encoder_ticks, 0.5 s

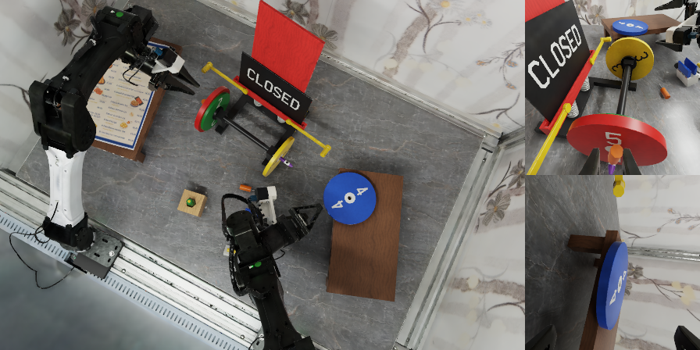R joints 49 92 37 6 69 -41, 314 -180 119, 84 -46 -28, 25 -13 96, 92. L joints 7 140 123 -88 71 105, 452 208 156, 1 -94 -34, -100 -2 2, 20. Camera 203 -118 1022, 16 9 -98, 46 -89 -1
2609,3092,2467,2115,2838,1583,92,2126,3645,3447,1046,2852,3247,20

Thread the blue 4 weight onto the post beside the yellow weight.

2596,3106,2455,2174,2861,1548,93,2126,3645,3447,1048,2852,3245,20
